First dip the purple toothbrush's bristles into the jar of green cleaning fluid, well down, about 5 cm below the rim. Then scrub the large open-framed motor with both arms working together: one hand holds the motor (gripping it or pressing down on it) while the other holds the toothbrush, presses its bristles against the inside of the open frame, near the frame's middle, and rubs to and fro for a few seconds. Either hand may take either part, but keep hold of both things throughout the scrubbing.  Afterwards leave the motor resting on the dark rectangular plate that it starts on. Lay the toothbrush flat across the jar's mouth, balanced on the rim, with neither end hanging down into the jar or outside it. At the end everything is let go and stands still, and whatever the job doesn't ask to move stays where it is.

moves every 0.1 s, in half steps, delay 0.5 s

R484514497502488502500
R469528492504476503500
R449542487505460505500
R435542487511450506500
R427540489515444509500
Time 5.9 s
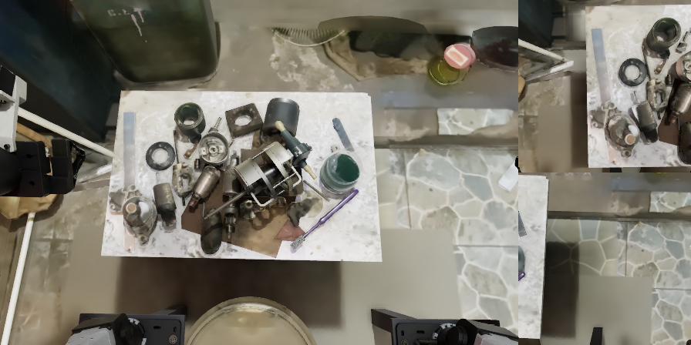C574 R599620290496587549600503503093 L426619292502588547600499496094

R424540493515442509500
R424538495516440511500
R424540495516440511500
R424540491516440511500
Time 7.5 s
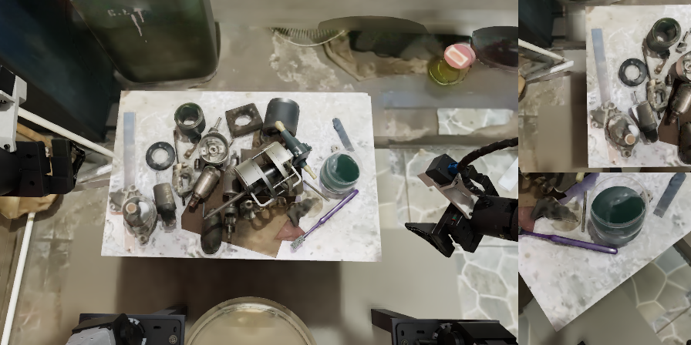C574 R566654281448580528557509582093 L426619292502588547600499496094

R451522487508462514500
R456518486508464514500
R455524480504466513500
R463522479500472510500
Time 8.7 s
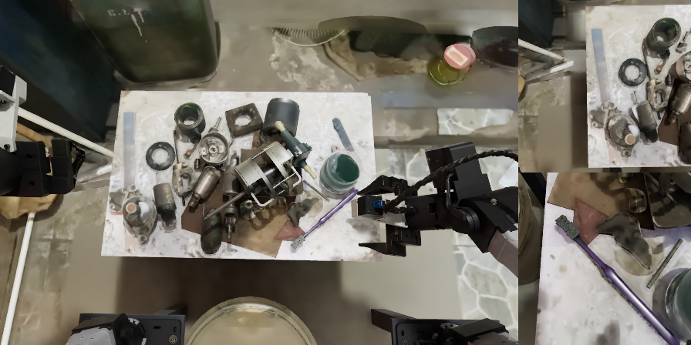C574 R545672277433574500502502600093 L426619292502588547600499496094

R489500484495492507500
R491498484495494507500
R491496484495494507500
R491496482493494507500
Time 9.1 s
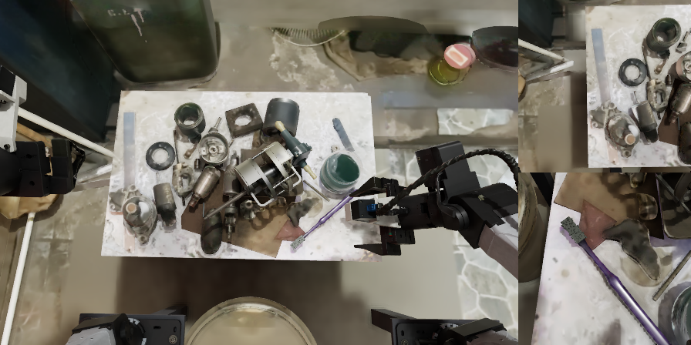C574 R543674277433574497496501600093 L426619292502588547600499496094

R491496482493496507500
R493498484493496505500
R496500487493498503500
R500502490494498501500
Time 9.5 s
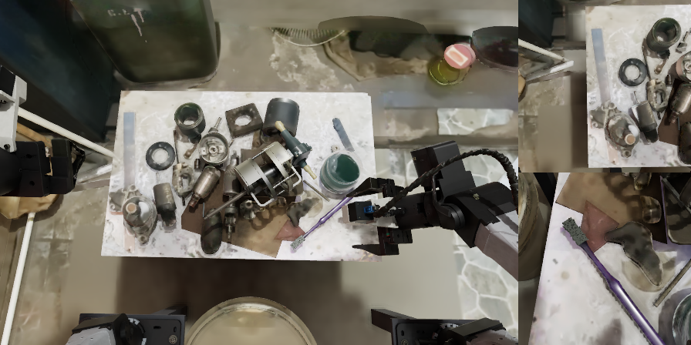C574 R542674277433574496494500600093 L426619292502588547600499496094

R501504492
R501504494
R502500498
hold
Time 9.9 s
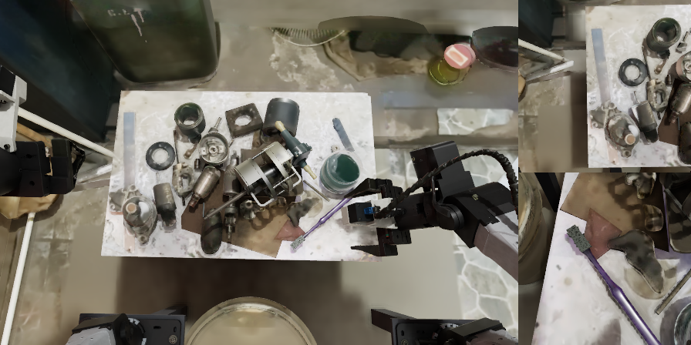C574 R541673276431572495492500600093 L426619292502588547600499496094

hold
hold
hold
hold
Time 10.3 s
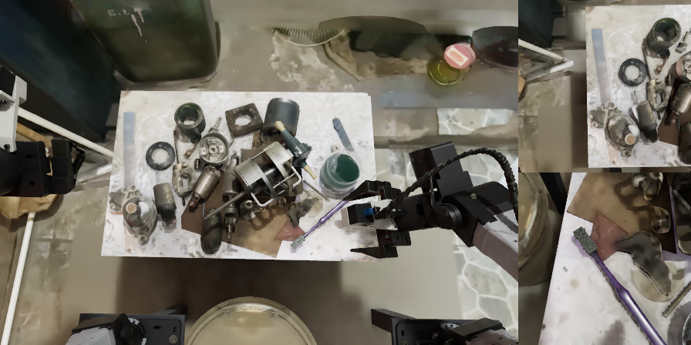C574 R541674275430571492491503600093 L426619292502588547600499496094

R484512509504486501475
R467526513506470499475
R458540521508464499487
R457542527512466502500
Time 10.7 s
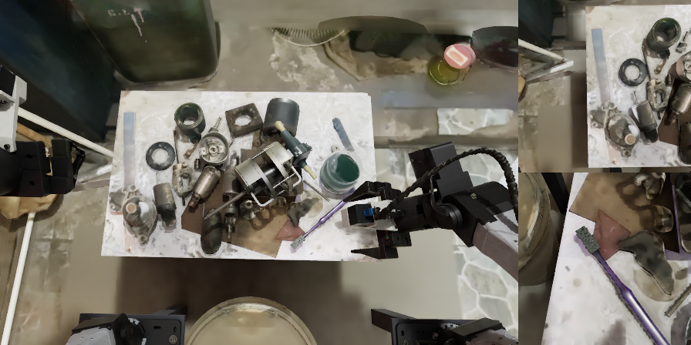C574 R541674275431571492491503600093 L426619292502588547600499496094

R473544524514480502500
R484540522513492504500
R491528519511498504500
R494530509508498503500
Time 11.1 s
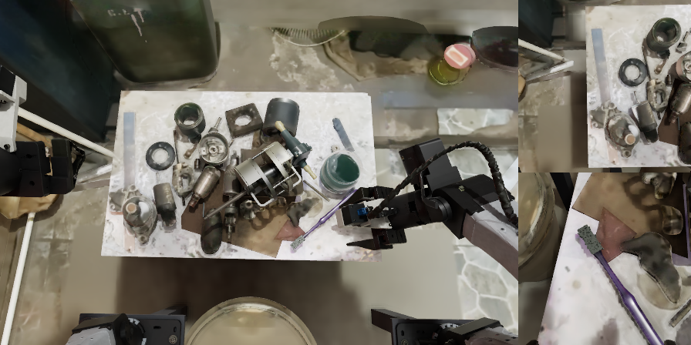C574 R539677275432572485484505599069 L426619292502588547600499496094

R497530506
R498530500502500500500
R498526500
R498522500500500500500
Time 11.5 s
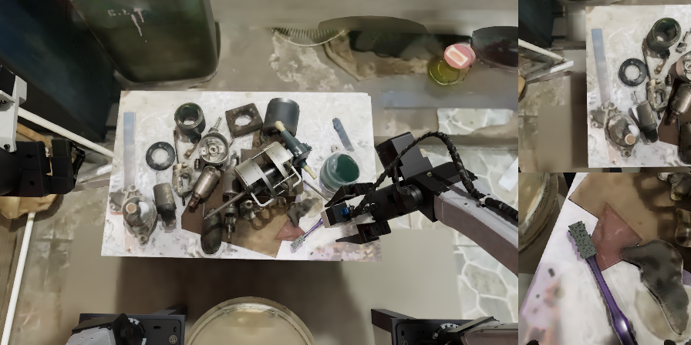C574 R535685277434572481474502596069 L426619292502588547600499496094

R498520500
R500522498
R501522496498500500500
R501518496
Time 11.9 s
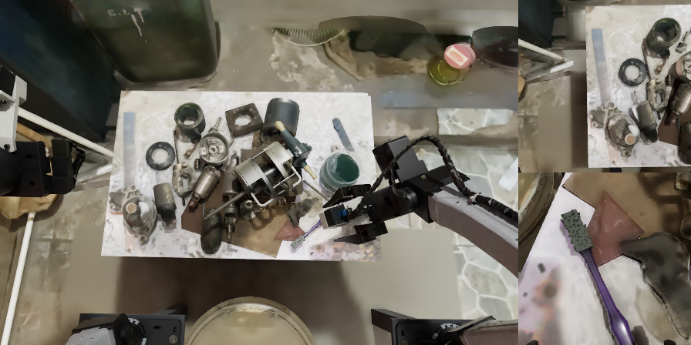C574 R535689278434572481473501596069 L426619292502588547600499496094

R500512498
R498508498
R498506500
R500506498
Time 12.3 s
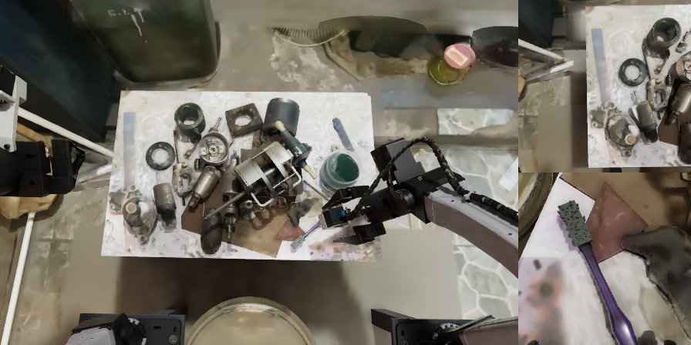C574 R535691277434573480473502596069 L426619292502588547600499496094

R500506498
R500504498
hold
hold
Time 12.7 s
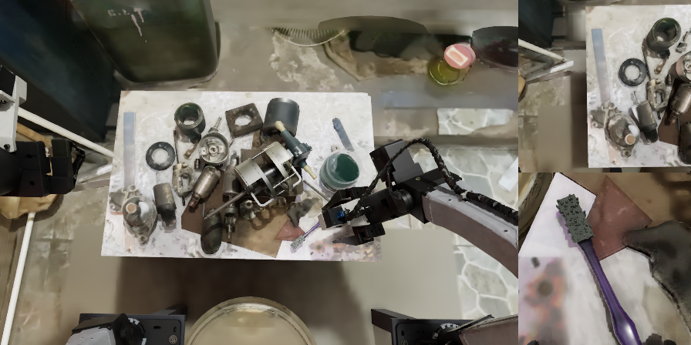C574 R535692277434573480473502596069 L426619292502588547600499496094

hold
R500504498
R500506498
R500506498500500498460
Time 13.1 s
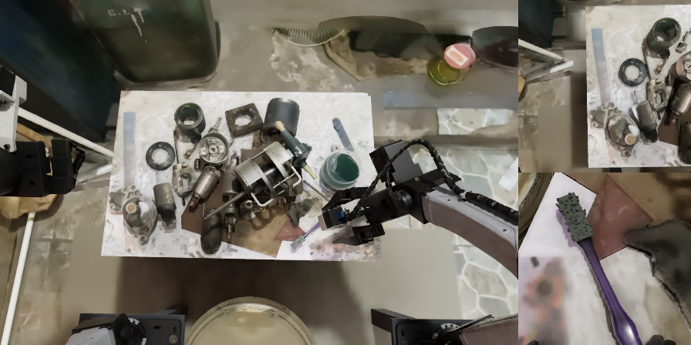C574 R535693277434572480473502596069 L426619292502588547600499496094

R502506500500500498460
R502506500501500496466
R504506501501500496485
R504506503501500496492
R506506503
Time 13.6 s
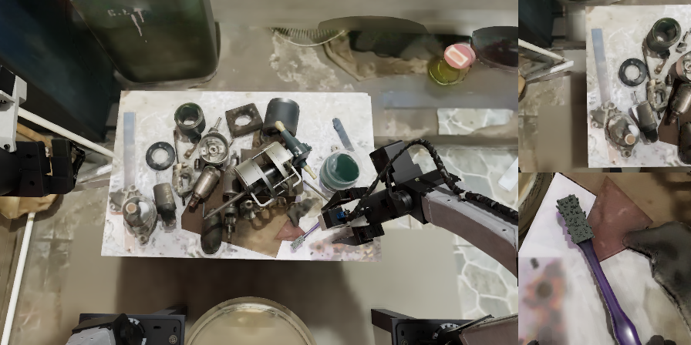C574 R535693277433572480473502596059 L426619292502588547600499496094

R506506503
R506506503
R506506503
R504506503
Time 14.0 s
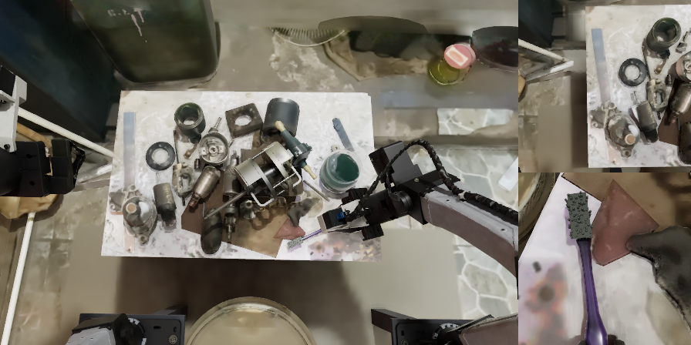C574 R534693277433571479473502596016 L426619292502588547600499496094

R504506503501500496495
R504506503501500496495
R504506503
R503506505
R503506505503502496489
R503506505503502496489
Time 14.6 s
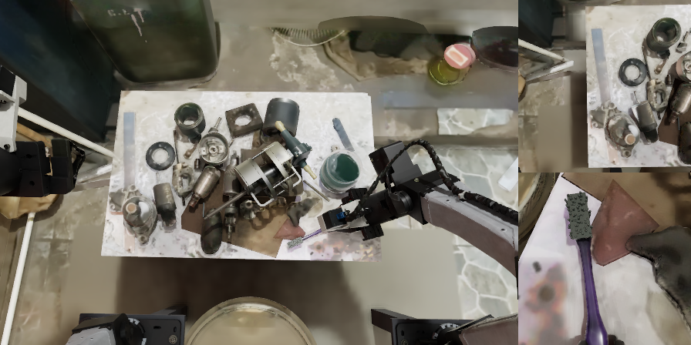C574 R534693276433571479473503596014 L426619292502588547600499496094

R503506505503502496491
R503506505503502496491
R503506505503502496491
R504476501 L521514498502510498460
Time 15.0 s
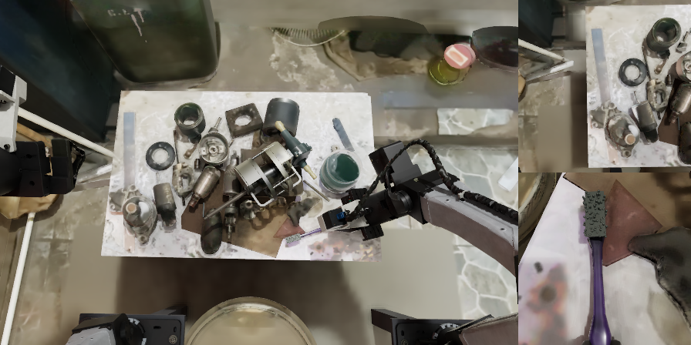C574 R534693276433571478472503596011 L426619292502588547600499496094

R502446498 L540528495507518497460
R502440500 L543528495509520495468
R501414504505500497491 L551520499515526495488
R495394503502496500491 L556518506519530493493
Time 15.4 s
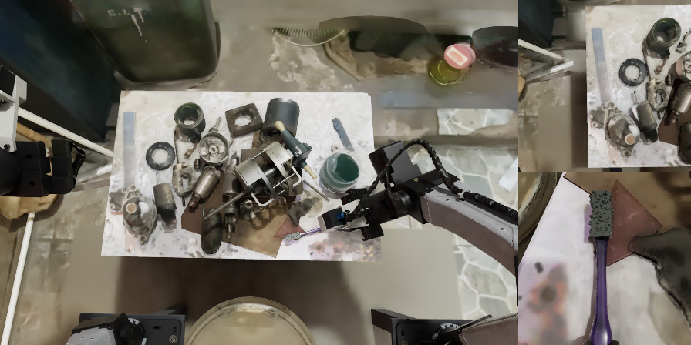C574 R534693276433571478472503596010 L426619292502588547600499496094

R494378501503494505491 L566526505519534493500
R501376506508490499491 L574532505520536491500
R511382508511486494491 L578532508522538492500
R513400506510486492491 L568524508522534492500
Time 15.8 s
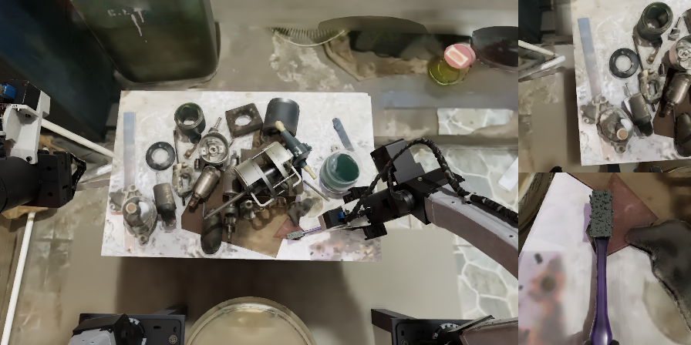C574 R536691277437575481473502596010 L430625290506589546599498490046

R519412509512484490491 L567522510524534492500
R525420510515482486491 L572524509524536490500
R519426509514484490491 L568520508522534492500
R520430514516484489491 L570522508522536490500
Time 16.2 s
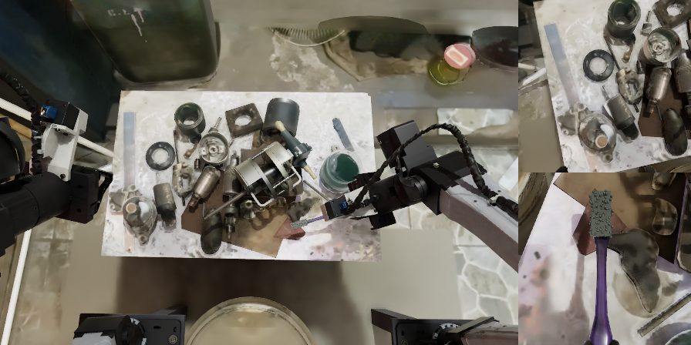C574 R537678282442580485472497596010 L440632288516586548597496475043

R526436517515482486491 L576522509524536490500
R522442516512484490491 L568522506522534490500
R524446525514484488491 L572520505522536490500
R530452528515484486491 L574520507524536488500
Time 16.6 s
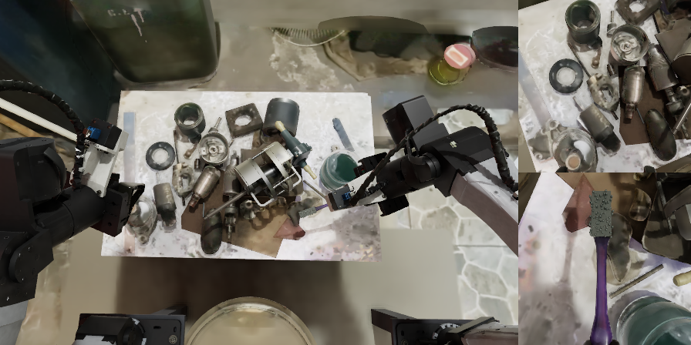C574 R540668288453588491465491593010 L450640286527583549591494459043

R526454525514484488491 L570518506522534488500
R527458529514484488491 L570518504522534488500
R526462527514484490491 L568512508524532488500
R523464528514486492491 L566510505522532488500
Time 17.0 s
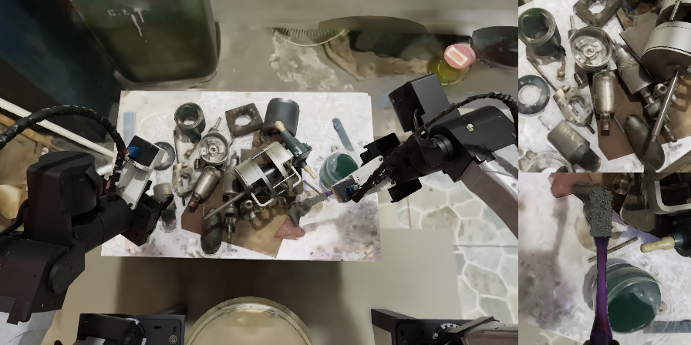C574 R545661295464593498456485588010 L460648285539579548582494444043

R517468519511488496491 L554504507520526489500
R514470515509488497491 L545500508518522491500
R510472512506490499491 L541500507516520493500
R506474511506490503491 L538504503514518492500
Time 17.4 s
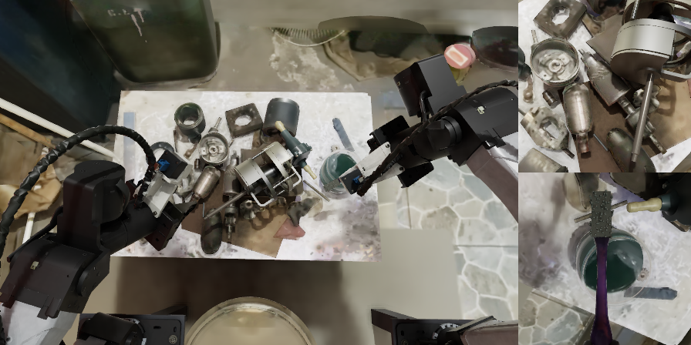C574 R550657303476597506448482584010 L470655284549575545572494431043

R505476509505492505491 L532502504512516492500
R501474506505492505491 L530502501509514494500
R499474508505492507491 L530500503509514494500
R496472510505492507491 L530502501509516494500
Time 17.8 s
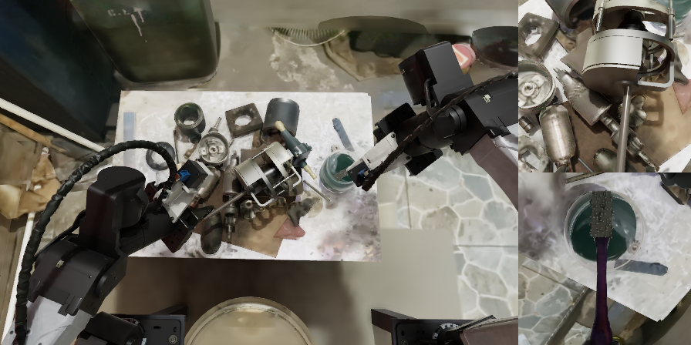C574 R554656308483598511443481580010 L476657284555571544565497424043

R498474510505494507491 L526504501509514494500
R495474505505494509491 L522500500507512495500
R492474501502496511491 L518494499507510495500
R488474498502496513491 L514492500505508495500
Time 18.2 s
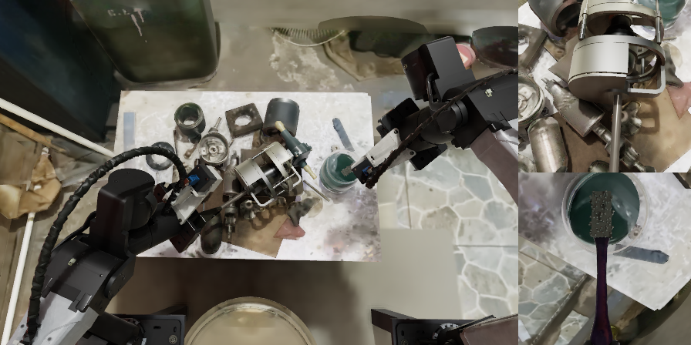C574 R556656309487598513441482578010 L478659284558569543562498421043

R486474498502496514491 L514492500505508495500
R487474496502496514491 L512494500505508497500
R487474496502498514491 L512494500505508497500
R485476495502498514491 L510496500505506497500
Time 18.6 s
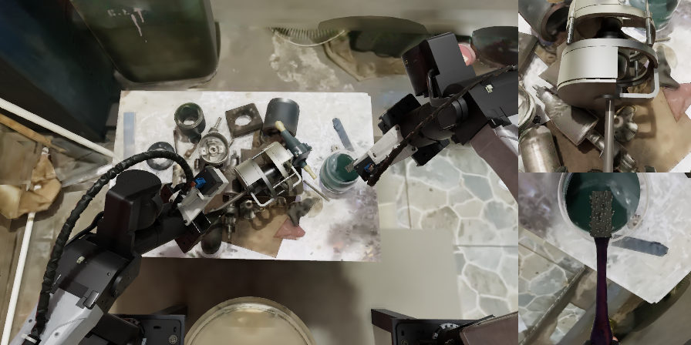C574 R557656311489598514439482577010 L480660283560568542559498419043

R485480493500498512491 L506496499
R490484490498498510491 L504498499
R494486491499498506491
R499490494
